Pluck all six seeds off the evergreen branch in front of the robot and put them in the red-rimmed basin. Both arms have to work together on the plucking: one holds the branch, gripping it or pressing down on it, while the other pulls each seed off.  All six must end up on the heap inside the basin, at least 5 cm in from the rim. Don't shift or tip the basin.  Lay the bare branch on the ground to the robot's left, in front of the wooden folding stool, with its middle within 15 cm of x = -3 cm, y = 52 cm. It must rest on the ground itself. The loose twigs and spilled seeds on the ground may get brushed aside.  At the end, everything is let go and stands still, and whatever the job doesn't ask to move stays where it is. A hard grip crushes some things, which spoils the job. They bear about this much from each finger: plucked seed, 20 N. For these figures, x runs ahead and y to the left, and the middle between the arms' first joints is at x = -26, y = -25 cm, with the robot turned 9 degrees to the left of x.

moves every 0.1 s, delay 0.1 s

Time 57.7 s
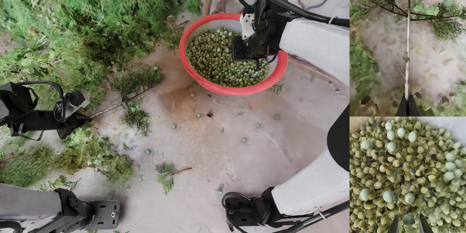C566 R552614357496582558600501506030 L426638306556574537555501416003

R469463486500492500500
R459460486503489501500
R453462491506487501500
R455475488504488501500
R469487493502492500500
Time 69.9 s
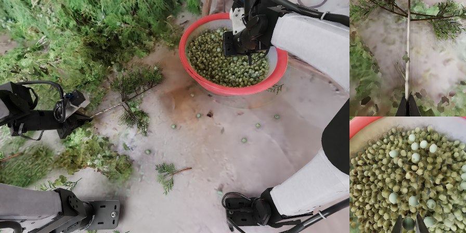C566 R544611359492580559599501513015 L426638306556574537555501416003

R502513495497500500500
R502513494497500500500
R502510496
R501506498
R500503499
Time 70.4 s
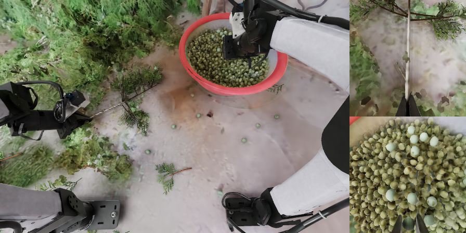C566 R545613358492581558599501512015 L426638306556574537555501416003

hold
hold
hold
hold
R500496500500500500516
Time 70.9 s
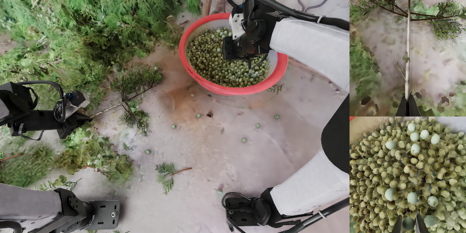C566 R545614357492582557599501513015 L426638306556574537555501416003

R500492500500500500516
R483478500500498500509
R467463500501496500500
R455458506505495500500
R449463508506495501500
